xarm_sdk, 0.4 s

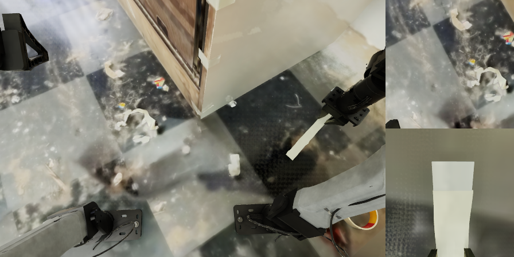R 269 -424 17, -3 1 -100, -75 -66 1, 22. L 273 266 305, 48 0 -88, 2 -100 2, 92. Camera 55 -3 552, 34 -3 -94, -4 -100 2
right.set_servo_cartesian([268.6, -424.3, 17.1, 179.4, 1.5, -48.8])
right.set_gripper_position(201)
left.set_servo_cartesian([273.5, 266.1, 304.8, 178.9, -28.4, 1.7])
left.set_gripper_position(850)

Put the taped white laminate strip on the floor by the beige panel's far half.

right.set_servo_cartesian([307.7, -423.3, 69.5, 184.5, -1.2, -49.5])
right.set_gripper_position(97)
left.set_servo_cartesian([273.6, 266.1, 304.9, 178.9, -28.5, 1.7])
